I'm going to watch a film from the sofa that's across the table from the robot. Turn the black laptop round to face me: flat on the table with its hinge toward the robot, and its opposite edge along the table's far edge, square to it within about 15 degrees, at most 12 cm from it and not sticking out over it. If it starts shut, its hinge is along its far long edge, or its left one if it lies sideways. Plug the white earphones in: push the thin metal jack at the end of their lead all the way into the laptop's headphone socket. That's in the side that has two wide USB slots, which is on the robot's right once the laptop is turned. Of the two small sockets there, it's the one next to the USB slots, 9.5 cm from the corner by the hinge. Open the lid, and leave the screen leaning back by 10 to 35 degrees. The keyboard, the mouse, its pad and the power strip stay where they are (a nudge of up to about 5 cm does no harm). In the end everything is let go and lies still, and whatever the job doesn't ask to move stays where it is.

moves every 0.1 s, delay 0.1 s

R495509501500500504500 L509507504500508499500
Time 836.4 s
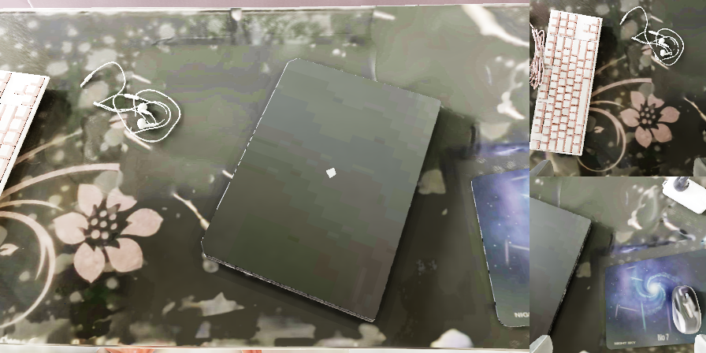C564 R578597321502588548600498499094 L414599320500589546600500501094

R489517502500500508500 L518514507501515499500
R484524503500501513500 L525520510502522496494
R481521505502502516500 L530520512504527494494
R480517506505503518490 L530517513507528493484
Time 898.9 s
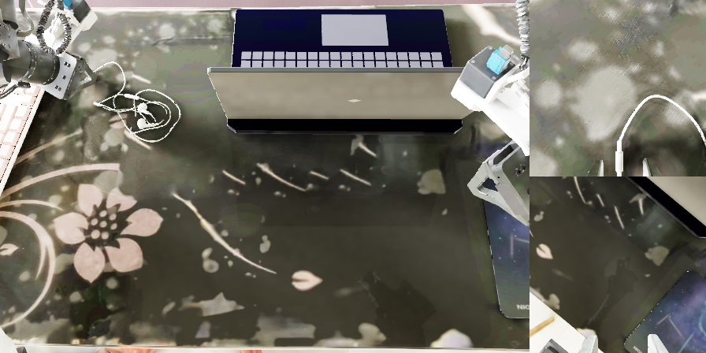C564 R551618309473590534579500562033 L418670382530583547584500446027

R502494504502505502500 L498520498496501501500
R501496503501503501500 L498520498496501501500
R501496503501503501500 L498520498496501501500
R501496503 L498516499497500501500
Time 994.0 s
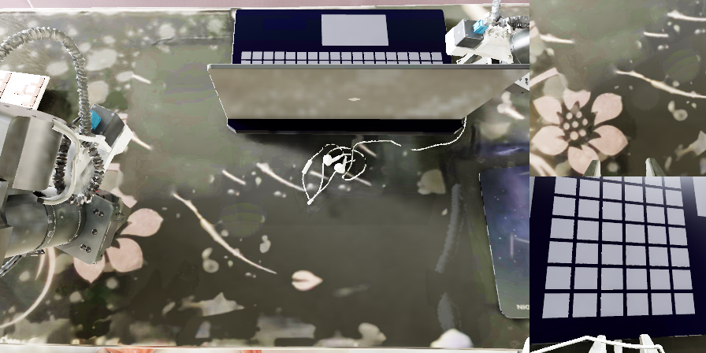C564 R568664376437576515502483598023 L450638308523586546590500456031

R530484494499502495500
R537478494500505495500
R543474493500508495500
R548468492500510494500
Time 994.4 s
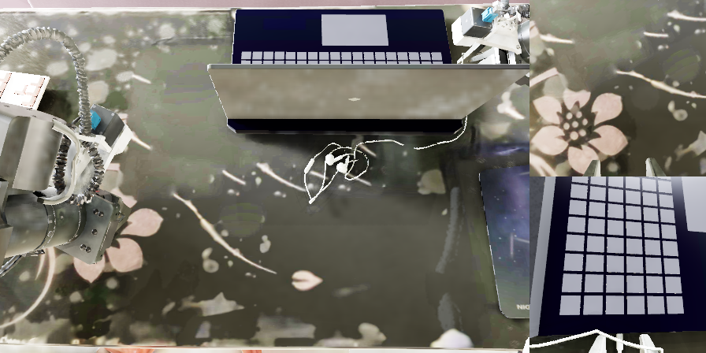C564 R570659375436576514503484599023 L450638308523586546590500456031

R550461493501511494500
R547458493502510493500
R544457491501510493500
R536471491500508494500
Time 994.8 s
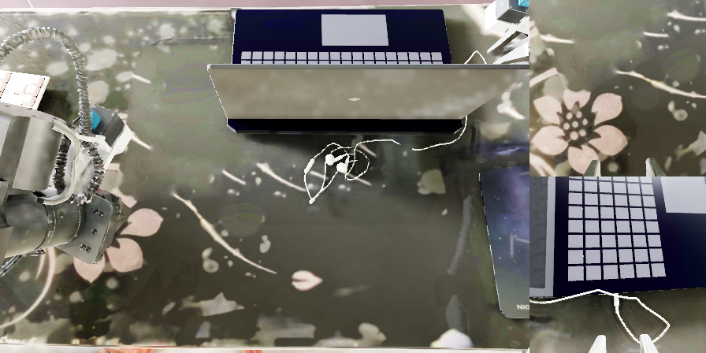C564 R578651374438576519510483598023 L450638308523586546590500456031

R529484492499507494500
R523495492499505494500
R522496494499505494500
R522495495500504493500
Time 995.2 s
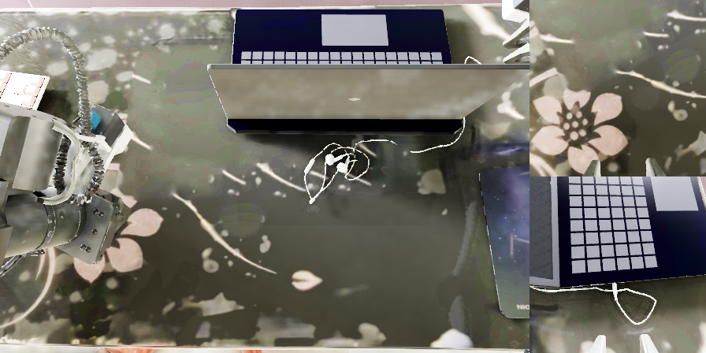C564 R580648373437575519512485598023 L450638308523586546590500456031

R523493497501504493500
R523493497501504493500
R523493497501504493500
R523493497501504493500
R523493497501504493500
R522493498501504493500
R518494498501503493500
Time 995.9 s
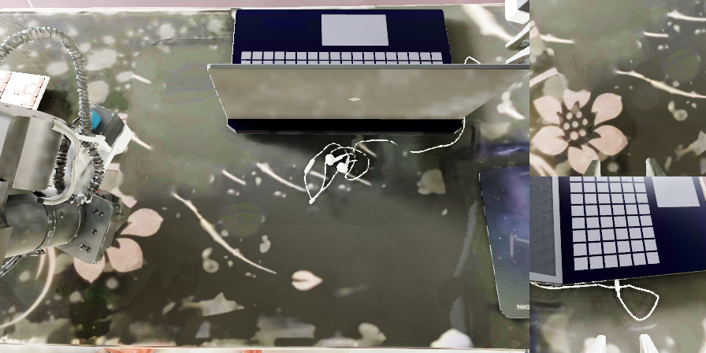C564 R583648373439576521515484598023 L450638308523586546590500456031

R511497499501501495500
R506499500500500496500
R504501500500500496500
R505501500500500496500
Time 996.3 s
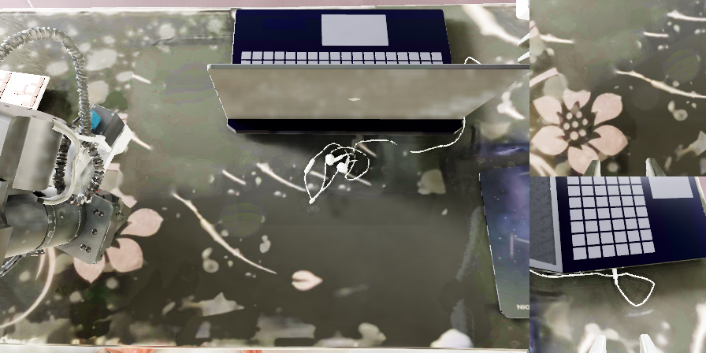C564 R585646372440577523516483597023 L450638308523586546590500456031

R504502500500500496500
R504502500500500496500
R504502500500500497500
R504502500500500497500
R504503500500500497500
R504503500500500497500
R504503500500500497500
R504503500500500497500
R504503500500500497500
R504503500500500497500
R503503501
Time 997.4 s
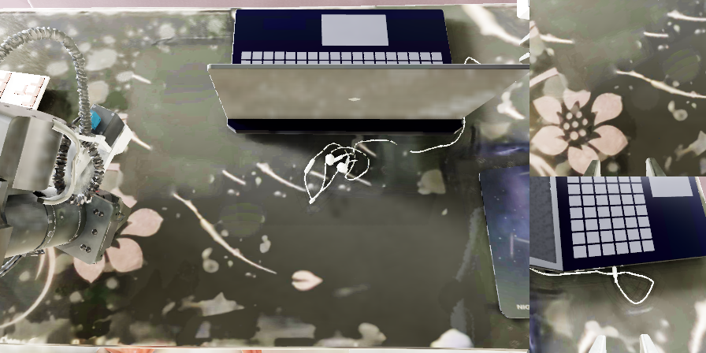C564 R585646372442578522515483597023 L450638308523586546590500456031

R502503502
R502502502
R502502502
R501502502
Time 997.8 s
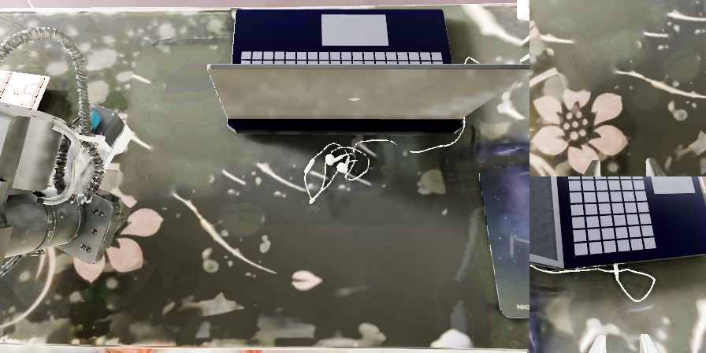C564 R585646372442578522515484597023 L450638308523586546590500456031

R501502502
R501502502
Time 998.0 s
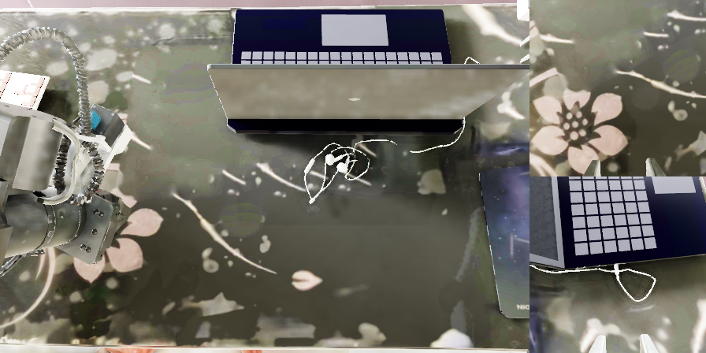C564 R585646372442578522515484598023 L450638308523586546590500456031

done
